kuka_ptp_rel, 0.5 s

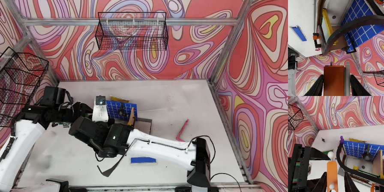R joints 77 105 106 -42 48 51, 237 122 319, 84 31 -44, 20 -94 -28, 26. L joints -9 70 72 -60 37 -113, 264 158 263, 33 -66 -68, 94 18 28, 43. Camera -120 -59 872, 64 -1 -77, -1 -100 0

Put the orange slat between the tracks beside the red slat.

R: PTP_REL {A1 -0.95, A2 1.03, A3 0.47, A4 0.82, A5 -0.75, A6 -0.61}
R: GRIP(25.4)
L: GRIP(0.0)
